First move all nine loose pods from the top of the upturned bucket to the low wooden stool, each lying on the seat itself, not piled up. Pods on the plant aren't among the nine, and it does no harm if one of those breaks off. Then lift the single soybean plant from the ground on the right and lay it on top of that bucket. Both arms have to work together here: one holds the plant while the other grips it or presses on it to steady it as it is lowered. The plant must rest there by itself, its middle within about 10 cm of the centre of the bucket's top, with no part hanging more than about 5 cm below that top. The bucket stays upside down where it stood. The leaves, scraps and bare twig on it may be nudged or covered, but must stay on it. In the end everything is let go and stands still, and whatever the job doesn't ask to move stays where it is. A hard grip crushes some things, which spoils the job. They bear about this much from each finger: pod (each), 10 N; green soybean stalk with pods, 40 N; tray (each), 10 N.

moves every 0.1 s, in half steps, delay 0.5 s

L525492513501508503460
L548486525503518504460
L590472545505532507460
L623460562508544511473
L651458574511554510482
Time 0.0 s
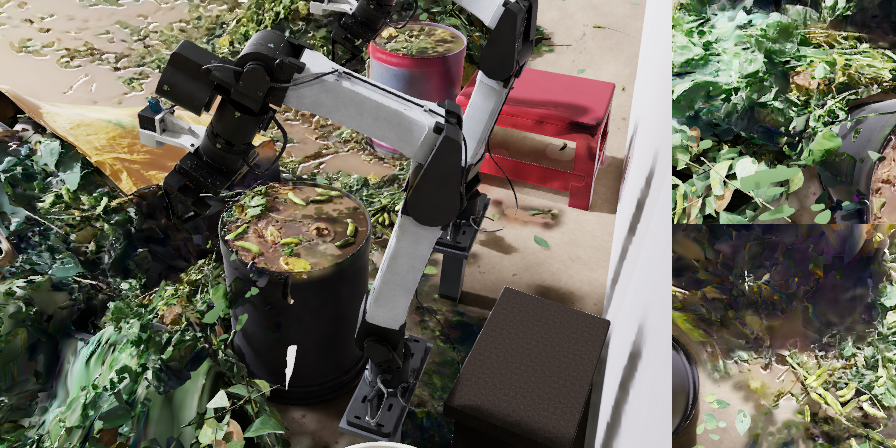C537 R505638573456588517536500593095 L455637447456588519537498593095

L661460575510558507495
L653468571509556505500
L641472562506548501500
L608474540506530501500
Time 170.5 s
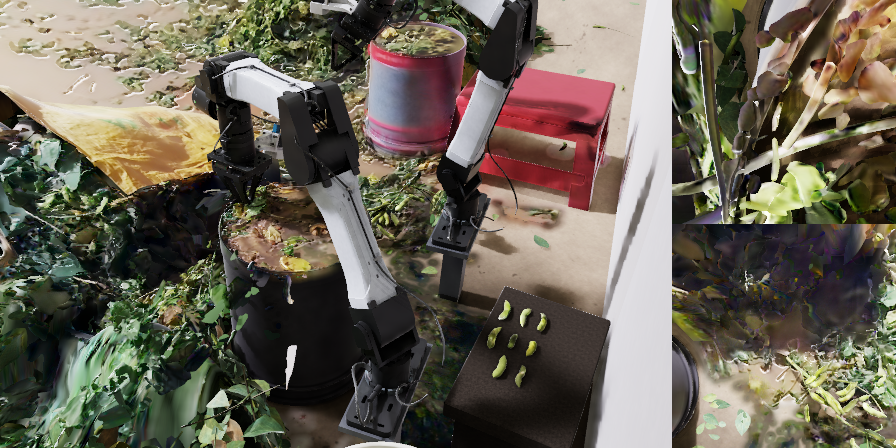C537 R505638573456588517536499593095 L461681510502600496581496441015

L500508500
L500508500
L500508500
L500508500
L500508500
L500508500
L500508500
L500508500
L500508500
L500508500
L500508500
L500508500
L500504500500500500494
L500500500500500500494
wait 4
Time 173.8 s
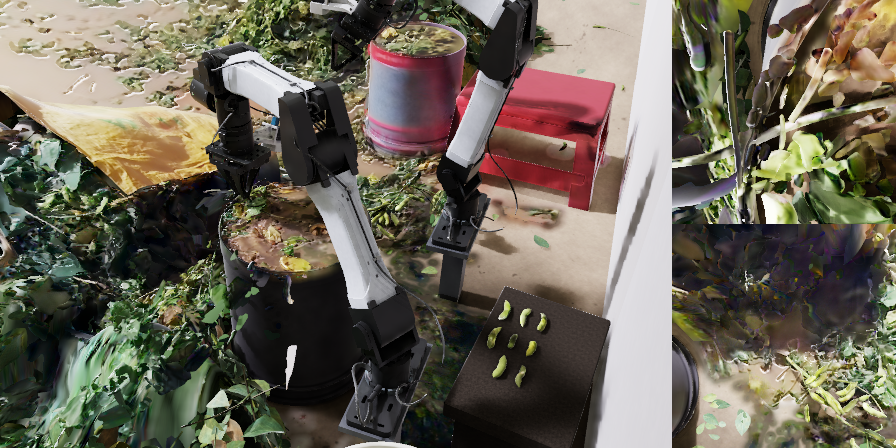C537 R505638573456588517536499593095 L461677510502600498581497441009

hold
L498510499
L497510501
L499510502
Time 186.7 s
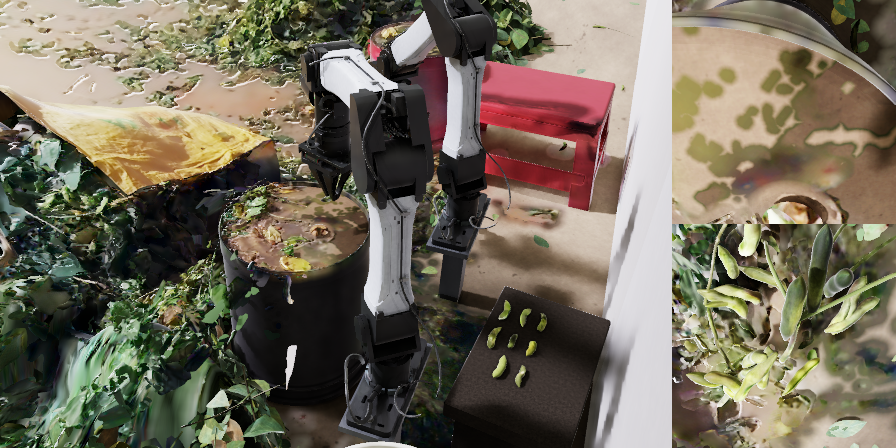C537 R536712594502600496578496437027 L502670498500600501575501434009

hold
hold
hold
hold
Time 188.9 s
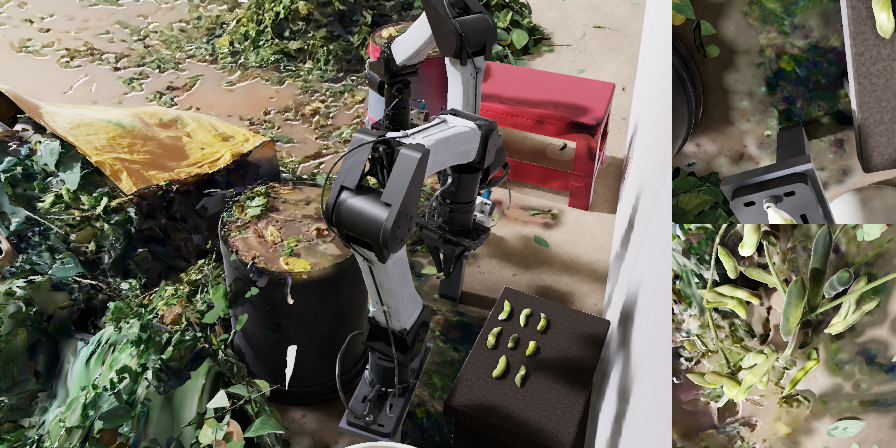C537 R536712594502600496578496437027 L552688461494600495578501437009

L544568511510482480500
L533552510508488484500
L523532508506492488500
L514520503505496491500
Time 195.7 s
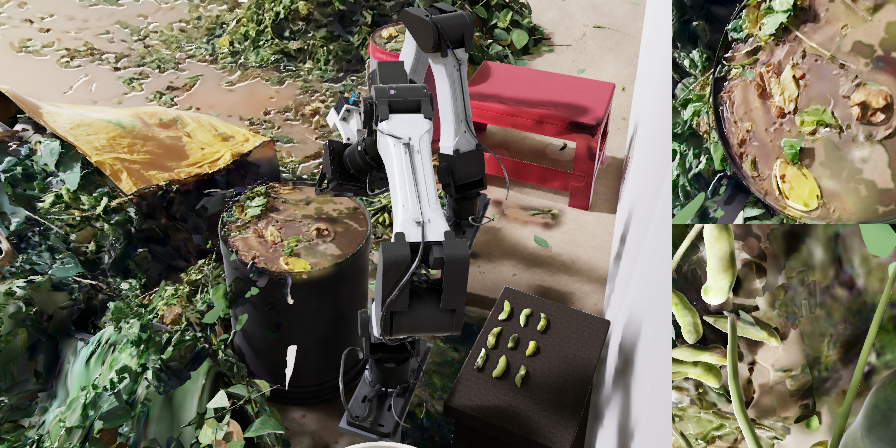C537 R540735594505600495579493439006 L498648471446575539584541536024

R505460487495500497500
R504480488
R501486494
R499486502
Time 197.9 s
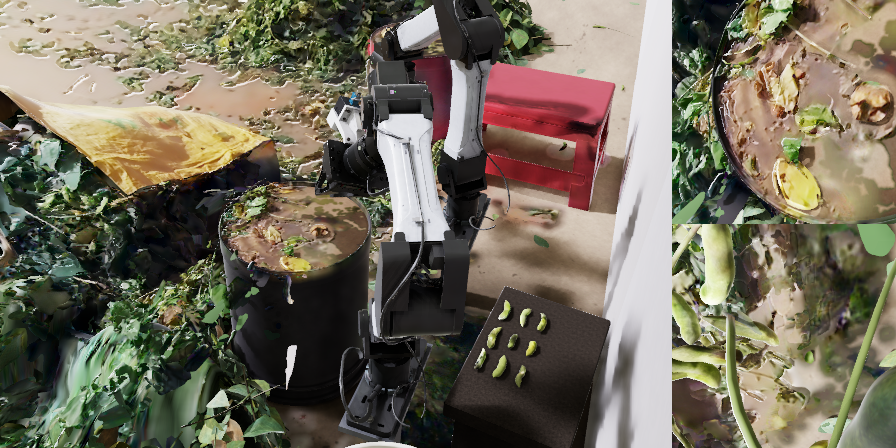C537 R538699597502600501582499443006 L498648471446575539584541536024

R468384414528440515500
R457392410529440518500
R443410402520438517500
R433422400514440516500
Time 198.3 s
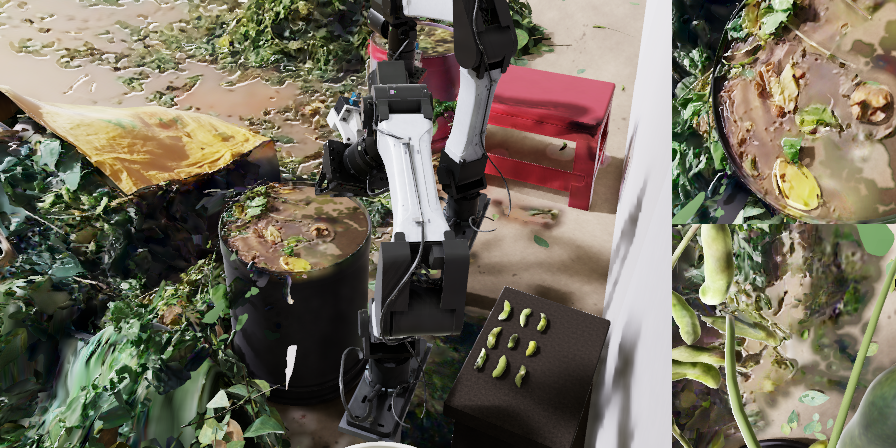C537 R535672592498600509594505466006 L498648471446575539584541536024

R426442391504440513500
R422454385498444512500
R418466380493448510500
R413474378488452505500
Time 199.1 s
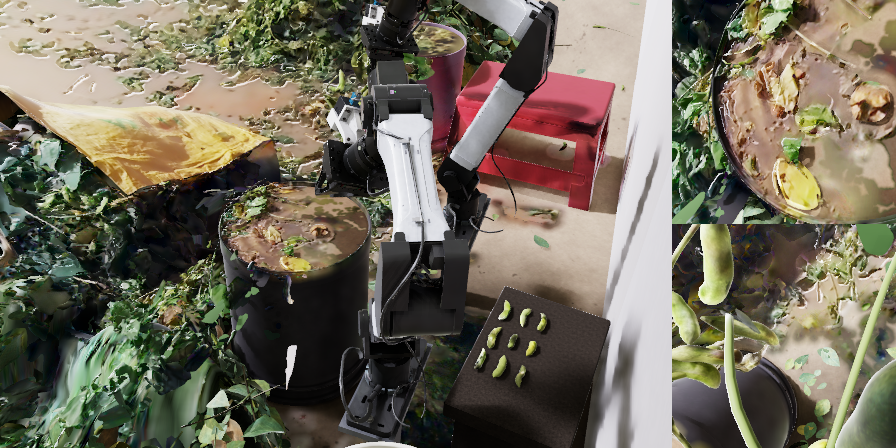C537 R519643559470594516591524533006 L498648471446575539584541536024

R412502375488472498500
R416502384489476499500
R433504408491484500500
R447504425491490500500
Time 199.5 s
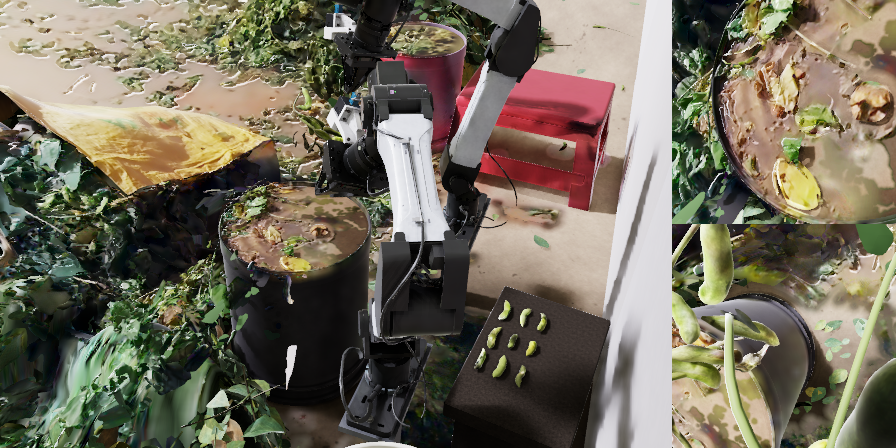C537 R506640539468595503578524558005 L498648471446575539584541536024

R466504453493496501500
R477504470493498501500
R486506484494500499500
R487506486
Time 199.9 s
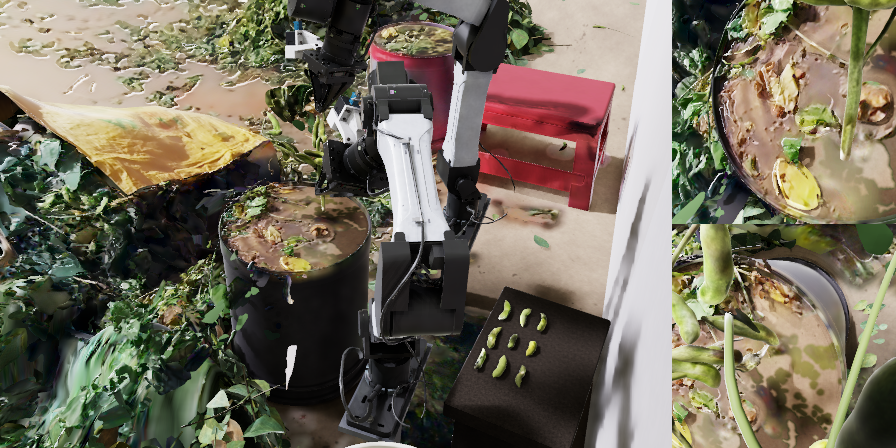C537 R493640518471596494566524571005 L498648471446575539584541536024

R487504486
R487506486
R489506487
R489504490
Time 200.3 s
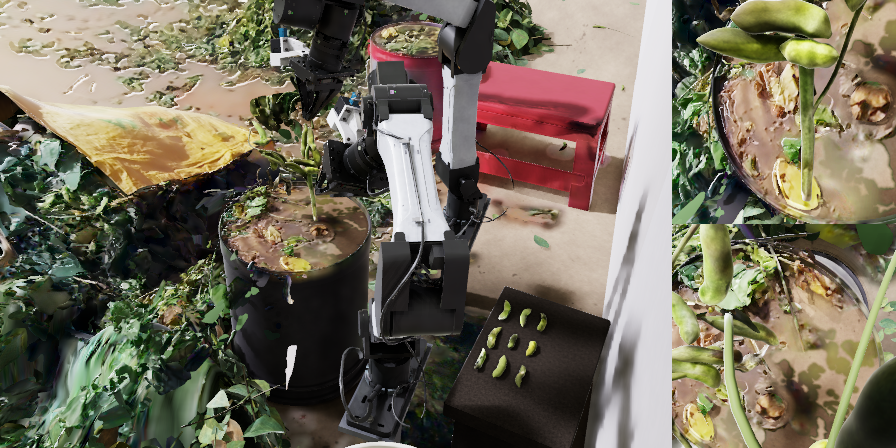C537 R491640514471595493565525572005 L498648471446575539584541536024

R492500494
R491498495
R493498496
R495498497
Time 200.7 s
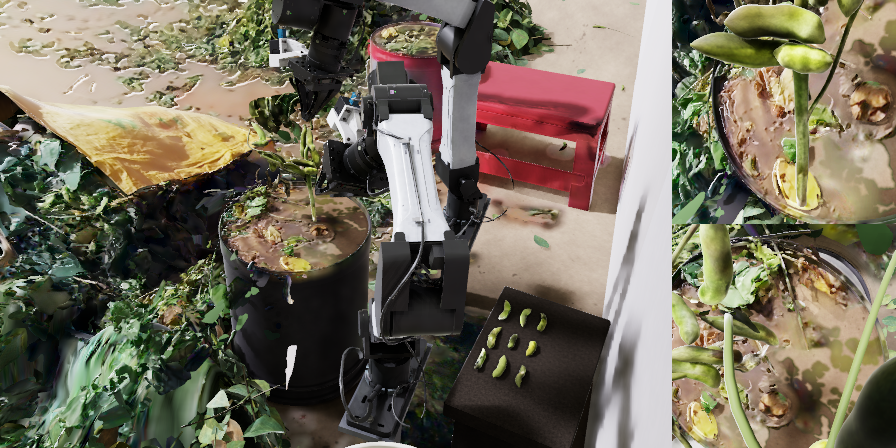C537 R490640514472596492565525572005 L498648471446575539584541536024

hold
hold
hold
hold
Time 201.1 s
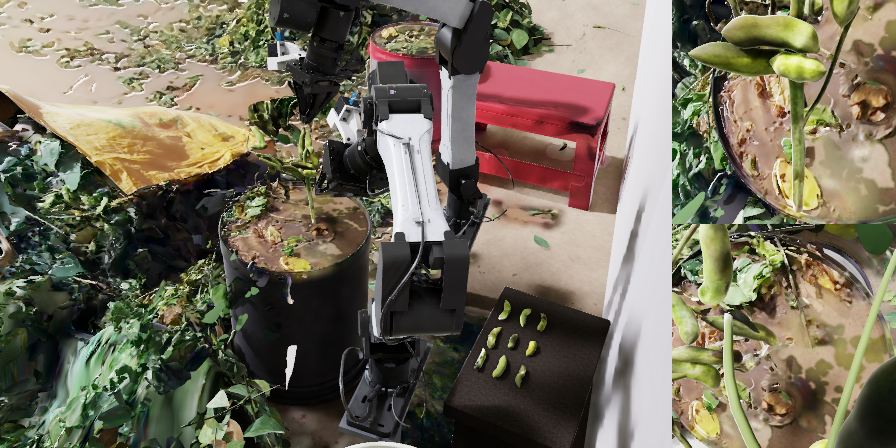C537 R489641513473596491565526571005 L498648471446575539584541536024

hold
L485518515504504497512
L471536530505510496512
L464546538506510497507
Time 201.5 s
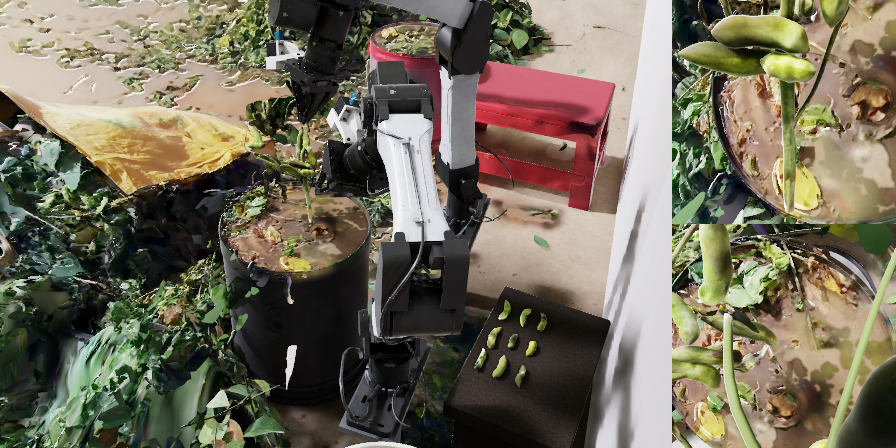C537 R489640512471595490565527571005 L498648471446575539584541536024

L473538547508518497500
L482526552511520501500
L479522548511516501500
L486512536510512503500
L491504527508508502500
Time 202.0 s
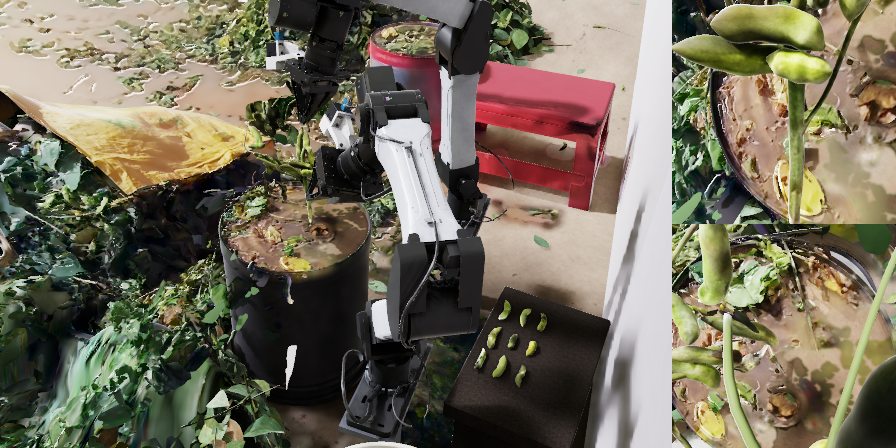C537 R489640512471595490565527571005 L495652471447576537583540538036

L496498521505508503500
L497498514505504503500
L497500510
L498500508
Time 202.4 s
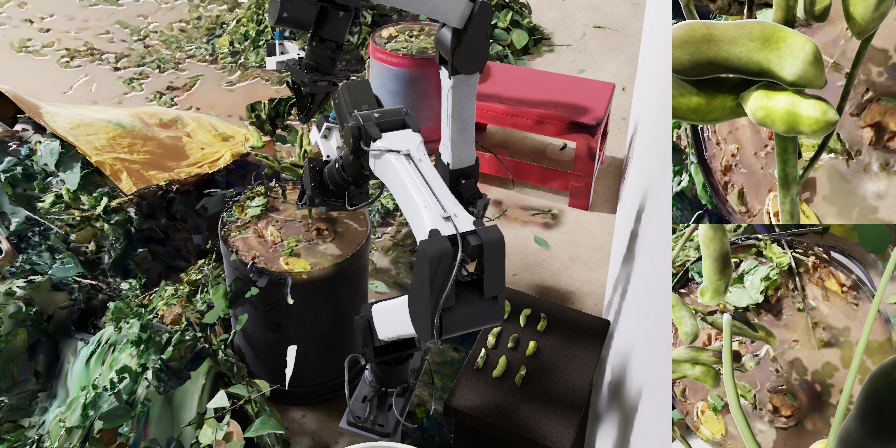C537 R489640512471595490565527571005 L492658476450577540586538535036

L499500506
L500500504
hold
hold
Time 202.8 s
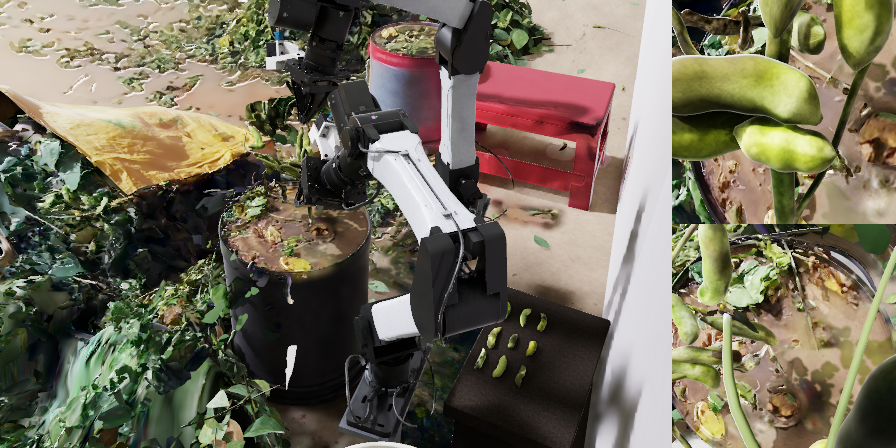C537 R489640512471595490565527571005 L491658478450575543586538534036

hold
hold
L501500498500500500470
L501500498498500499470
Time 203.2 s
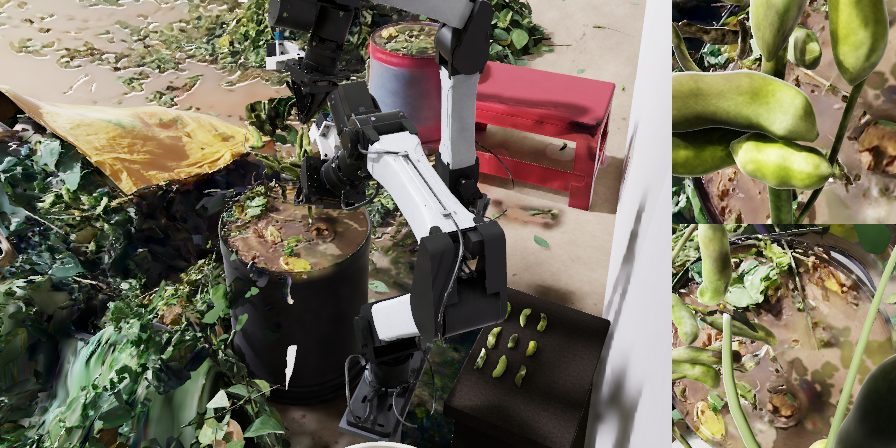C537 R489640512471595490565527571005 L491658479450575544586538533036

L501502498498500499486
L500500500
hold
hold
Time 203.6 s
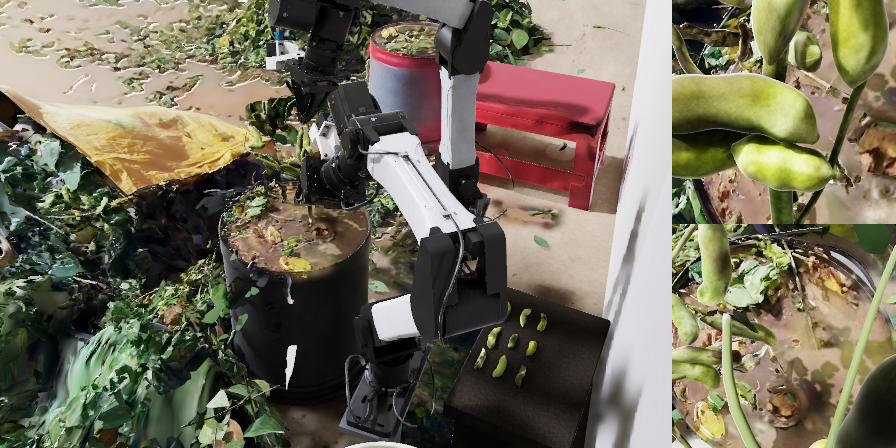C537 R489640512471595490565527571005 L491658479450574544586538533028

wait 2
R498516499503500495500 L501518498501500494500
R496530495506500489500 L503536495504500488500
R493544492508498484500 L505552494507500483500
R492554489508498480500 L508562493507502481500
R494556490508500480500 L510562494507502479500
R496554491508500480500 L511562497508504480500
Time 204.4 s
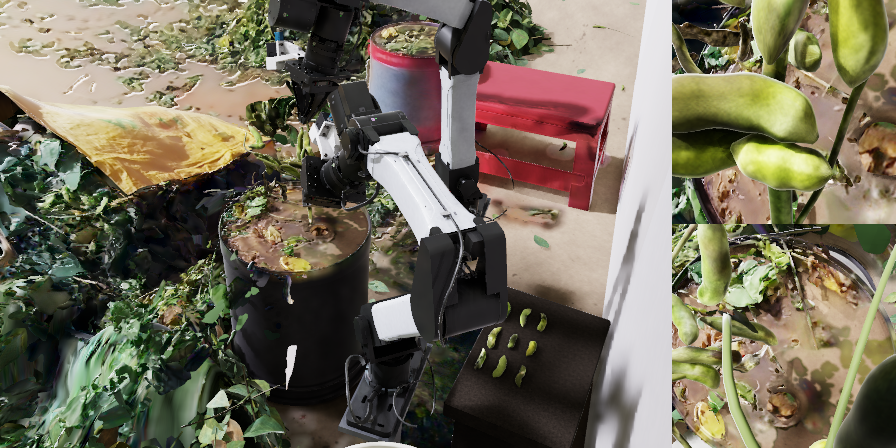C537 R489641512472595490565527571005 L491658479450575544586538533005

R495548493507500481500 L513556498507504481500
R497546494507500481500 L513552498507504481500
R499540497506500485500 L512544499505504487500
R500534500505502487500 L511538501506504489500
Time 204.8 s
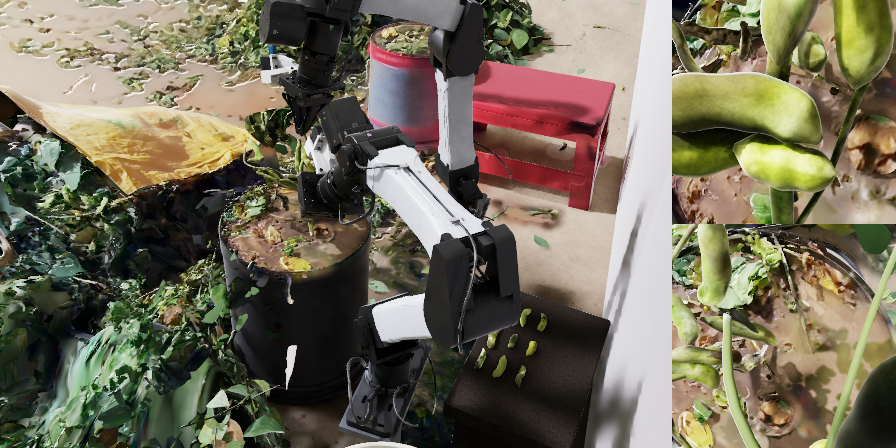C537 R487648511479598494567519572005 L491667478457577547589528536005

R502528501506502489500 L511532501505504491500
R498526499505500491500 L509530500504504493500
R500520500502500492500 L507522499503504495500
R500514500 L507516499
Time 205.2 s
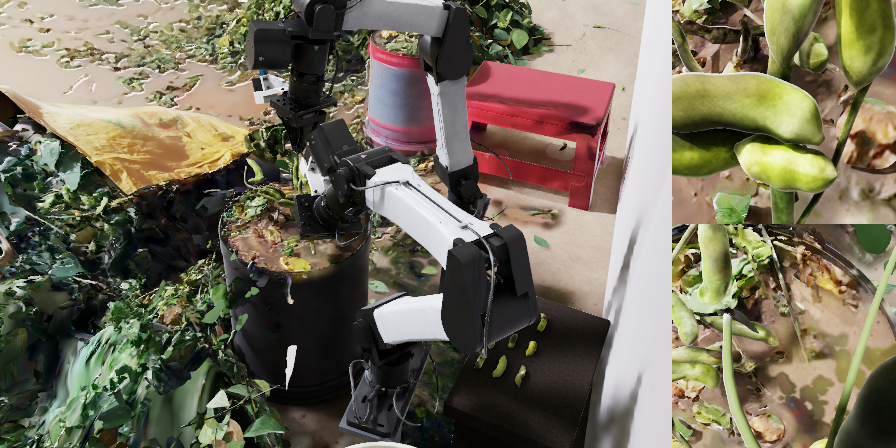C537 R486654509487599497567512573005 L491674477462579549591520537005

R499514502 L507514499
R501514503 L507514499
R502514501 L507514499
R500514500 L507514499
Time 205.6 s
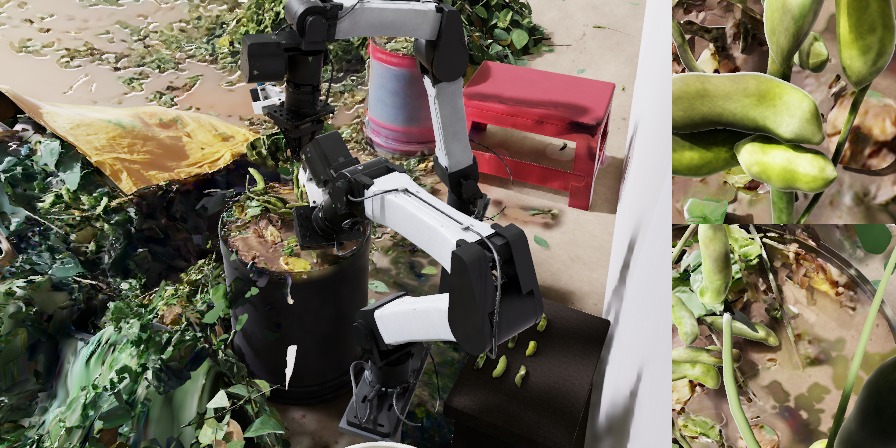C537 R486657509490600499568507573005 L492678478466579551591516537005

R500512500 L507512499
R502512501 L507510499
R503512499 L507510499
R503510499 L507510499
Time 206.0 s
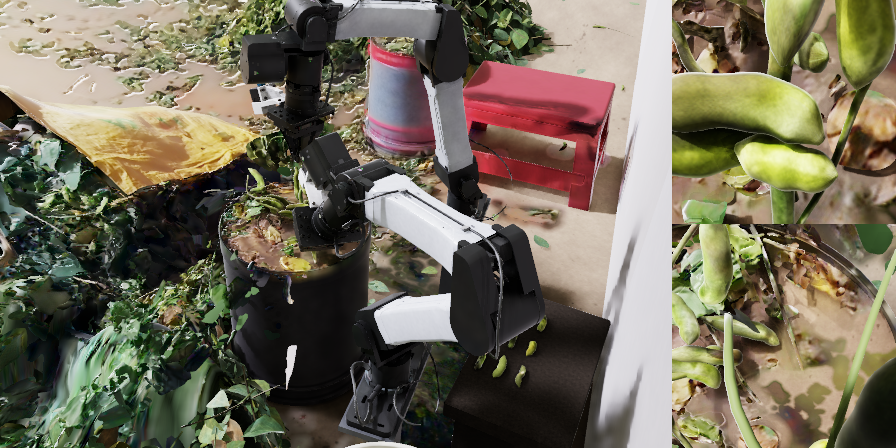C537 R486658509490600499568507573005 L492678478466579551592516537005

R502510501 L507510499
R502510501 L507510499
R502510501 L507510499
R502510501 L507510499
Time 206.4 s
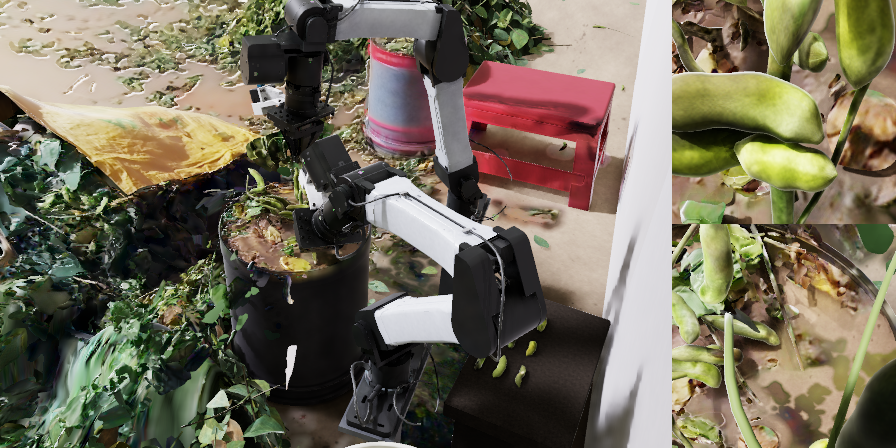C537 R486658509490600499568507573005 L492678478466578552592516537005

R502510501 L507510499
R502510501 L507510499
R502510501 L507510499
R498510499502500496515 L507508499
R497510496502500496515 L507510499
R496508495502500496510 L507508499
R497496496 L507508499
R499480497496502507500 L507508499
R499466497494502512500 L507508499
R502442496491502522500 L507508499
R502418496489500530500 L507508499
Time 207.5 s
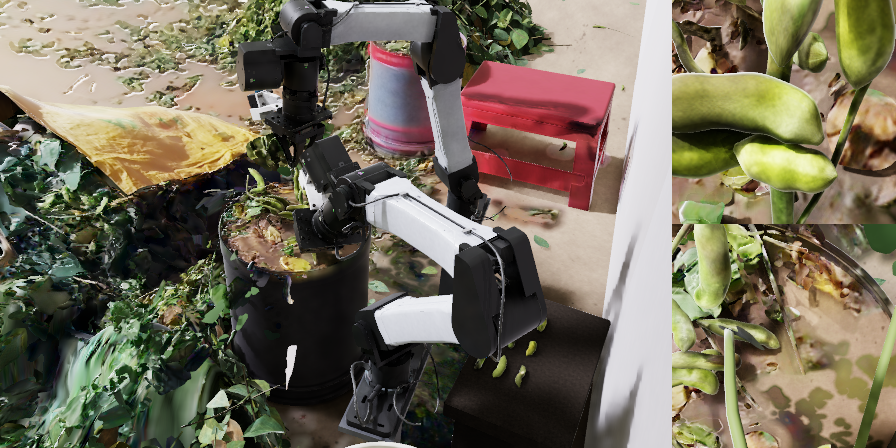C537 R486660509493600500568505573019 L492678478466578552592516537005

R504392497484500539500 L507508499
R505374498483500545500 L507508499
R509380500485500542500 L505508498
R509394500485502537500 L507508499
R513422518491502527500 L505506498500502491500
R517444536496502521500 L505506498504502484500
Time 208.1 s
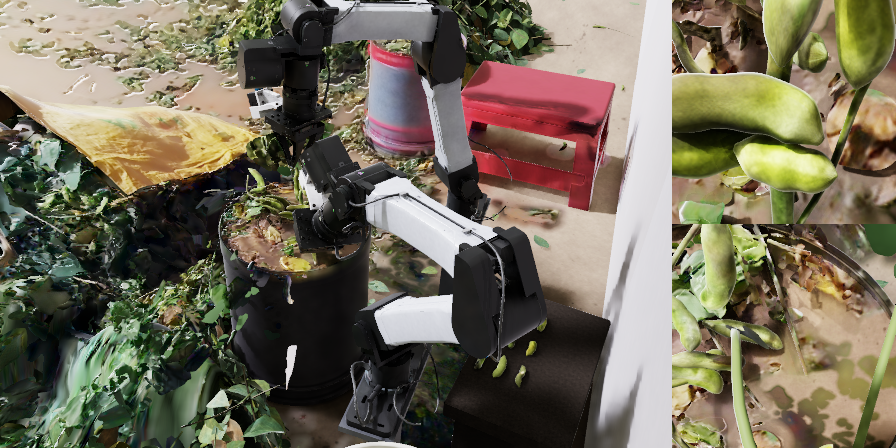C537 R485657509489599499568508573019 L492678478466578552592516537005

R524456571502502514500 L505506498505500478500
R530466603507500513500 L504504497505500478500
R535474622511498510500 L504504497505500478500
R541478625513494509500 L504504497506502476500
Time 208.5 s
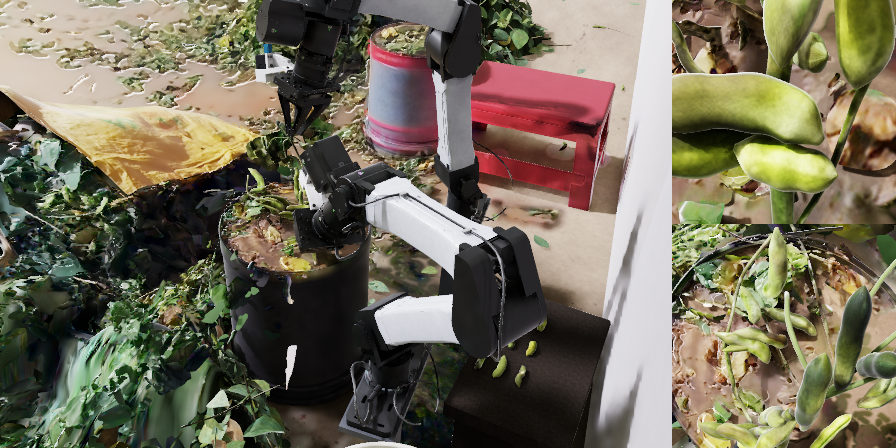C537 R485643508472596492565525572019 L492678478466578552592515537005

R536476600511492508500 L505504498503502481500
R532478577511490508500 L505504498498500487500
R523480539508488506500 L505504498495500493500
R518482516505488507500 L505504496495498493500
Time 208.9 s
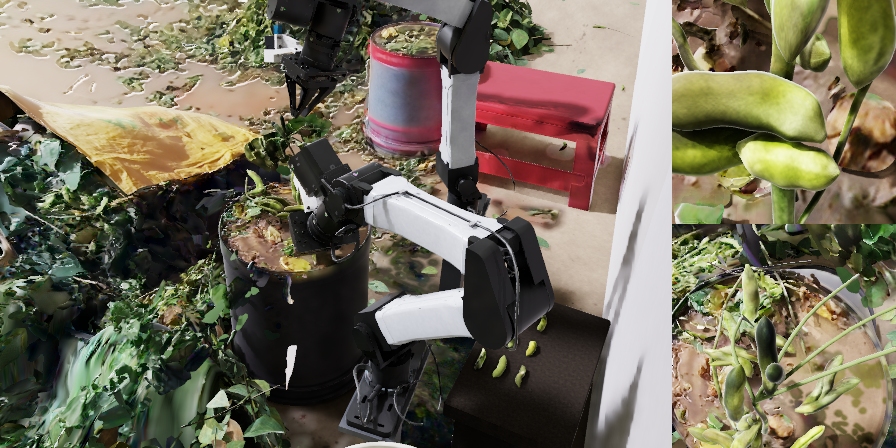C537 R487640520468595494567527570019 L492678478472578556592506538005

R514482503503490508500 L505504496496498495500
R513482500501494507500 L505504496496498495500
R512480502501496507500 L505504496496498495500
R512478502500498509500 L504504497496498495500
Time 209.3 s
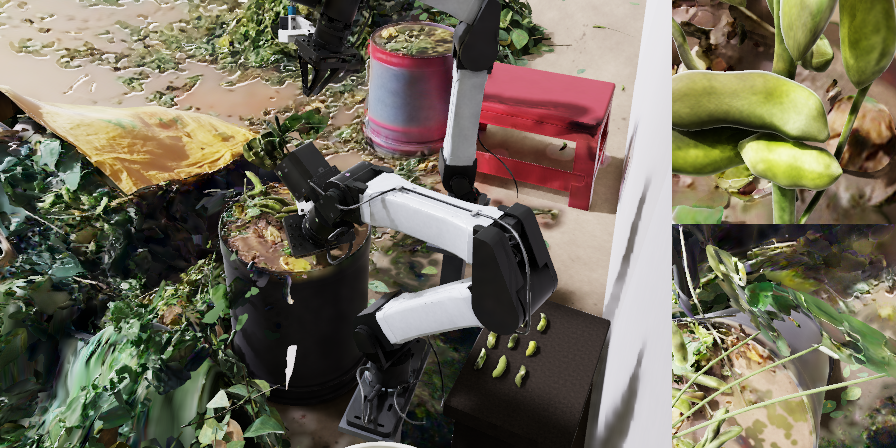C537 R491639537468595500568523570019 L492678478478578559593499537005

R511480501500500509500 L505504496497498494500
R506484501501500507500 L505504496497498494500
R503494499 L505504496496498495500
L504504497496498495500
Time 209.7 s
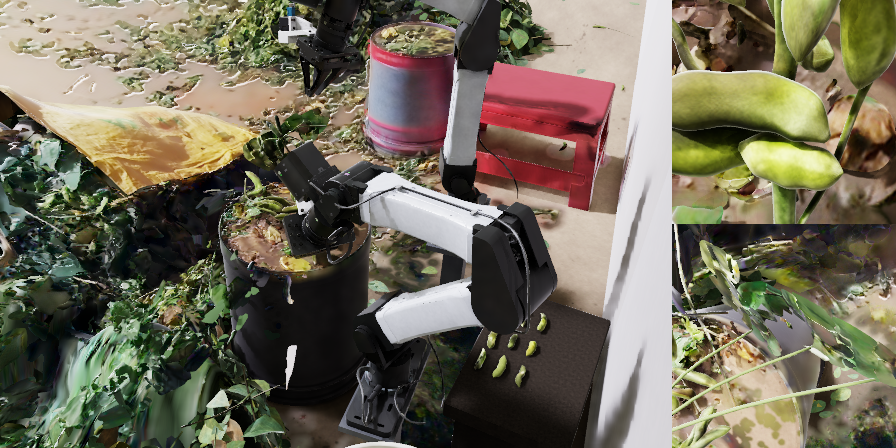C537 R492640538468595499565522573019 L492678478478578559593499537005

R496504500 L505504496496498495500
R496504500 L505504496496498495500
R496502500 L505504496496498495500
R496502500 L505504496496498495500
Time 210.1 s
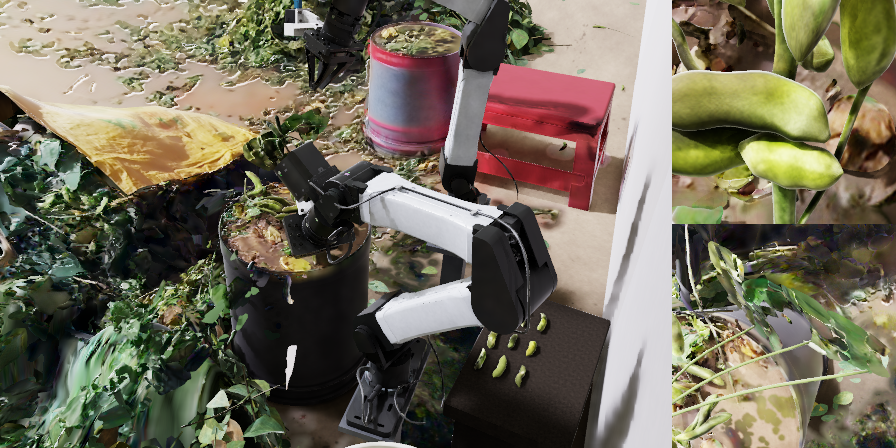C537 R493637538465593499564525573019 L492678478478578559593499537005

R496502500 L505504496496498495500
L504504497496498495500
L502502496496498495500
L502502496
L502502496
L502502496
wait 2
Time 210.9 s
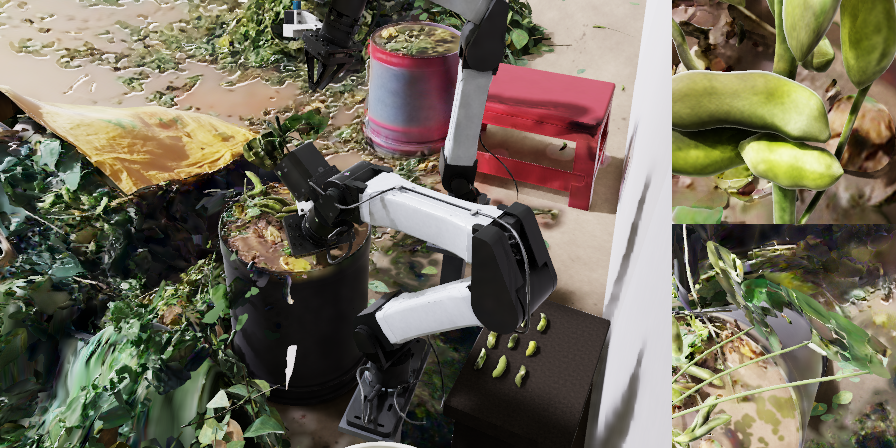C537 R493637538465594499564524573019 L492678478478578559593499537005

hold
hold
L502502496497498496526
L502502496497498496526
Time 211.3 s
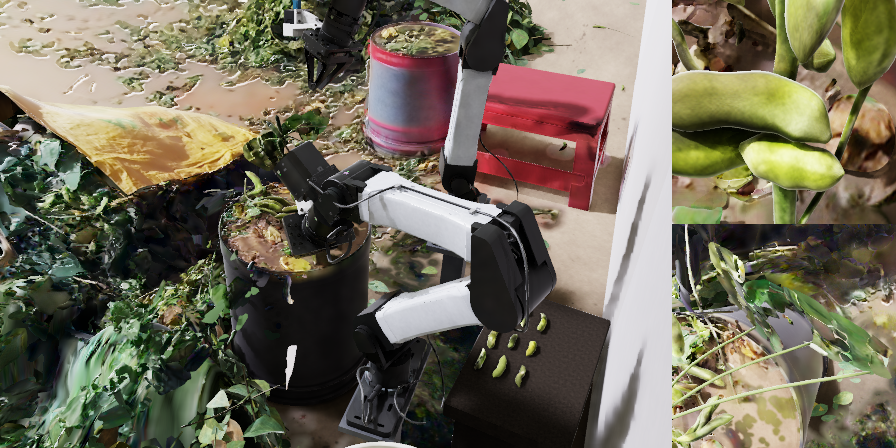C537 R493637538465594499564524573019 L492678478478578559593498537005

L498498499498498499515
L492486503503498506500
L492486503503498506500
L492486503503498506500
L492486503503498506500
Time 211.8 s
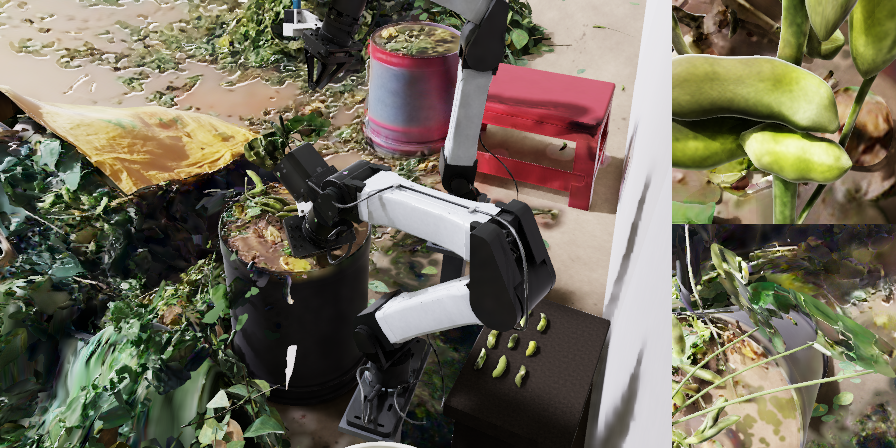C537 R493637538465594499564524573019 L493680477481580557593496537022

L491488504503498506500
L497468489502498505500
L502448474
L501432455
L501432442
L478444425499506497500
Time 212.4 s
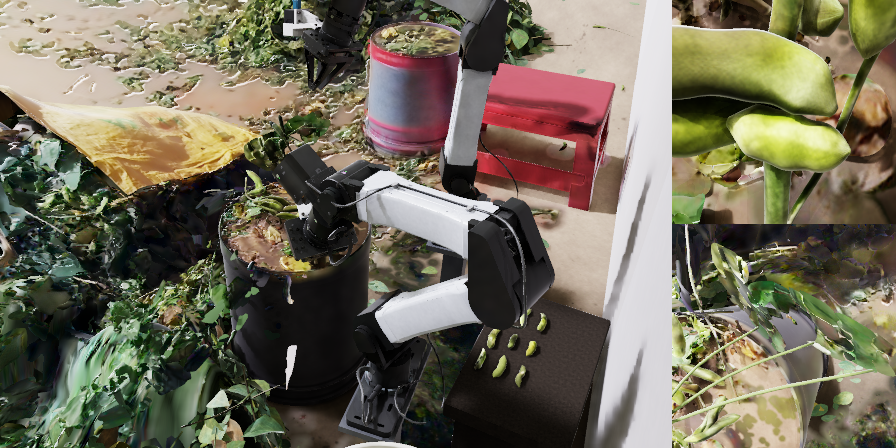C537 R493637538465594499564524573019 L493680477482580556593495537030

L458454417498512495500
L440458412499518493500
L438456420503528495500
L455458443505532498500
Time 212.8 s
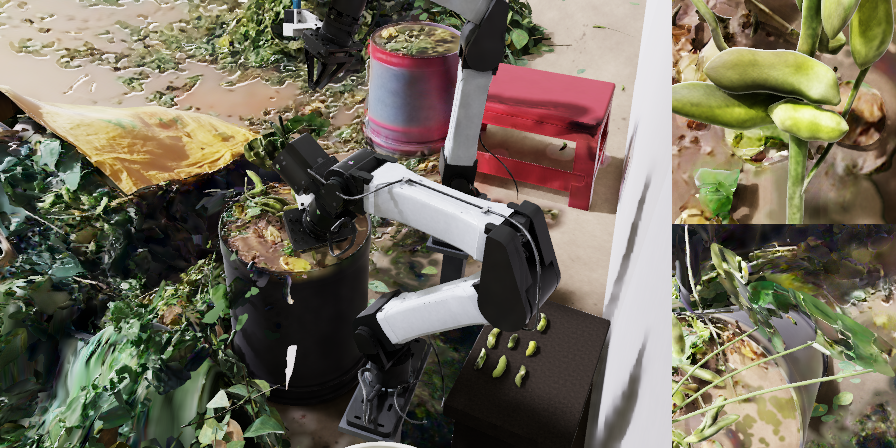C537 R493637538465594499564524573019 L492672473476579557591498541030

L470462462507530504500
L499476488507524504500
L514484503508518502500
L516492508510512498500
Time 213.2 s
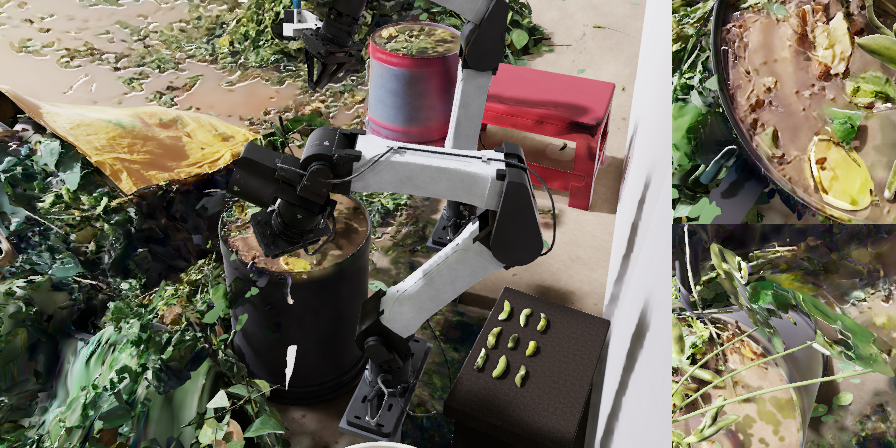C537 R493637538465594499564524573019 L479663456473581552587497549030

L513494509508508497500
L510494507508504497500
L508494506508504497500
L506494505508502497500
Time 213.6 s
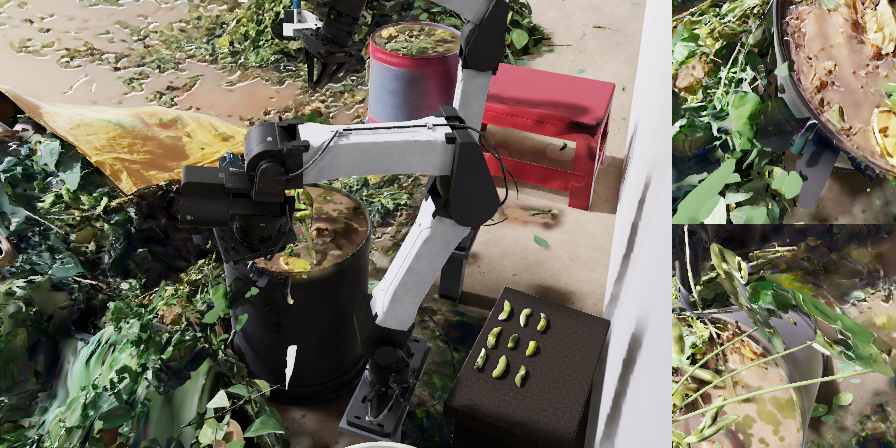C537 R493637538465594499564524573019 L471659448477581554591498541030

L503496504505502498500
L503498504
hold
hold
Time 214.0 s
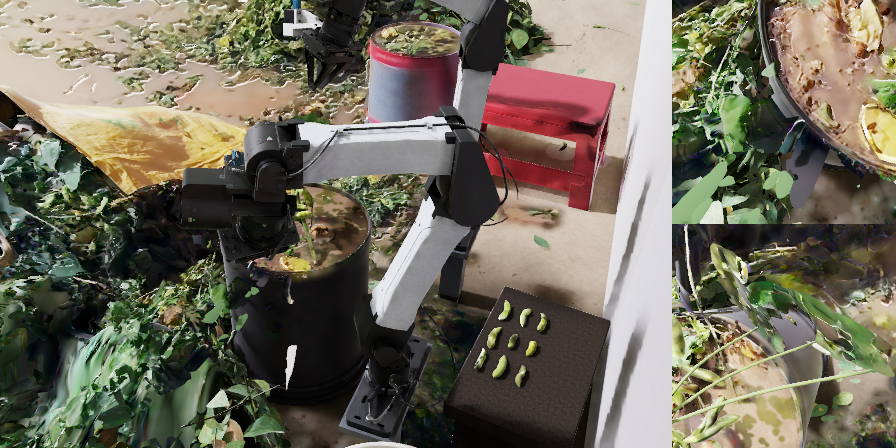C537 R493637538465594499564524573019 L473659449479581555593498538030

hold
hold
hold
hold
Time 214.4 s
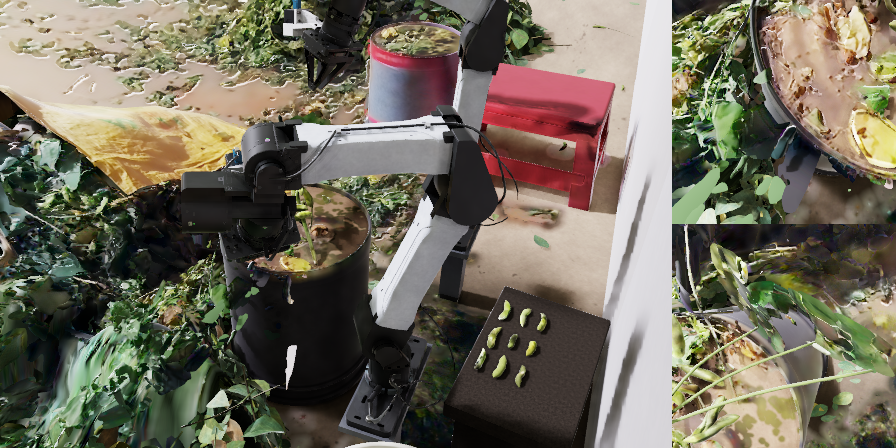C537 R493637538465594499564524573019 L473658450481579558593496537030

hold
hold
hold
hold
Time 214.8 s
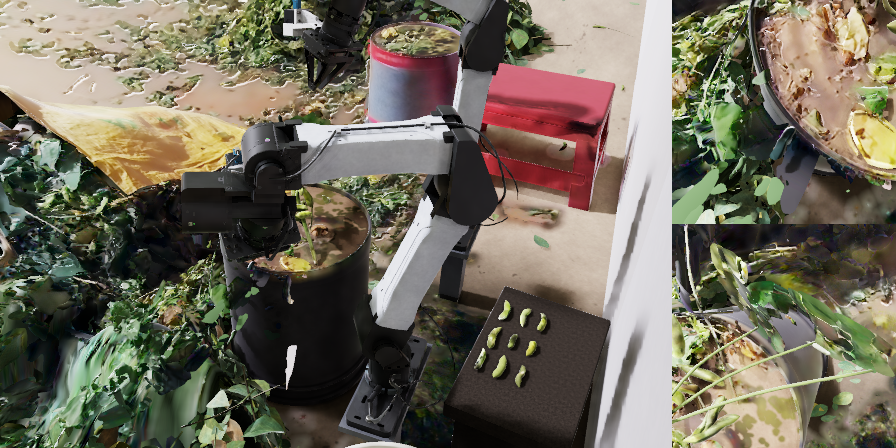C537 R493637538465594499564524573019 L473658450481579558593496537030

hold
hold
hold
hold
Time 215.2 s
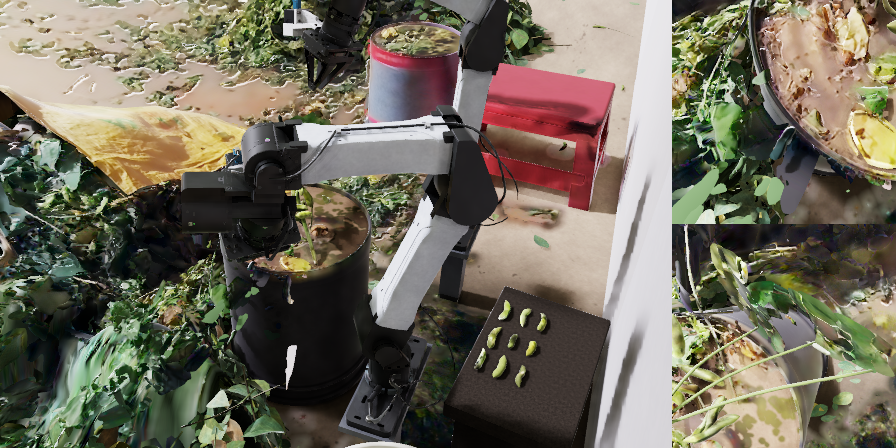C537 R493637538465594499564524573019 L473658450481579558593496537030

done
